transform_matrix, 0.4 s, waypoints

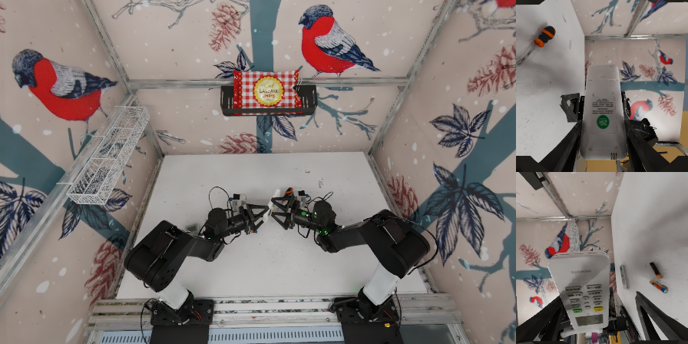R 313 -9 150, 44 89 -7, -8 -4 -100, 90. L 282 25 167, 39 -92 -2, 1 -1 100, 54. Camera -117 55 875, 64 -1 -77, -1 -100 0
right matrix: 0.894 -0.077 0.441 0.313 -0.444 -0.041 0.895 -0.009 -0.051 -0.996 -0.071 0.150; gripper: 0.090
left matrix: 0.923 0.015 0.386 0.282 0.386 -0.010 -0.923 0.025 -0.009 1.000 -0.015 0.167; gripper: 0.054

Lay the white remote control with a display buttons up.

right matrix: 0.888 -0.011 0.459 0.318 -0.459 -0.008 0.888 -0.007 -0.006 -1.000 -0.012 0.167
left matrix: 0.921 0.009 0.389 0.283 0.389 -0.011 -0.921 0.025 -0.004 1.000 -0.014 0.168; gripper: 0.040
